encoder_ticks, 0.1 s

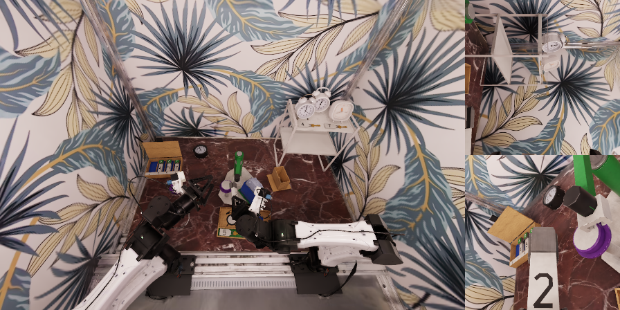R joints 83 77 57 -13 53 84, 184 33 254, 85 40 -35, -3 -62 -78, 20. L joints -34 29 38 -7 9 -90, 207 131 345, 72 -69 -1, 1 0 100, 56. Camera -94 68 887, 62 -3 -79, -1 -100 3
2990,2928,2702,1900,2649,3000,20,1658,2380,2476,1963,2145,1021,56

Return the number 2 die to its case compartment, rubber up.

2850,2824,2570,2215,2433,2975,5,1475,2525,2435,2157,1903,1028,56
